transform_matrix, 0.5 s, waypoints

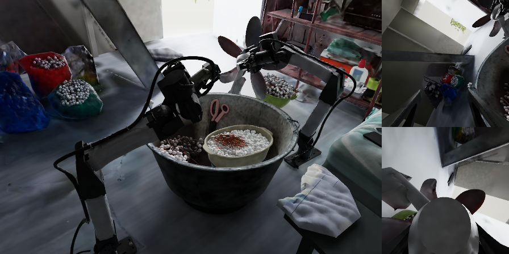R 394 -409 383, 90 7 -43, 42 16 89, 78. L 95 140 564, 93 -37 8, -11 -47 -87, 80. Camera -609 543 935, 69 -44 -58, -53 -85 0
right matrix: -0.133 0.419 0.898 0.394 0.985 0.158 0.072 -0.409 -0.112 0.894 -0.433 0.383; gripper: 0.078
left matrix: -0.363 -0.111 0.925 0.095 -0.800 -0.472 -0.370 0.140 0.478 -0.875 0.082 0.564; gripper: 0.080

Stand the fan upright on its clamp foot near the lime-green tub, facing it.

right matrix: -0.026 0.550 0.834 0.406 0.988 0.138 -0.061 -0.433 -0.149 0.823 -0.548 0.332; gripper: 0.038
left matrix: -0.365 -0.111 0.924 0.095 -0.799 -0.472 -0.372 0.140 0.478 -0.874 0.083 0.564
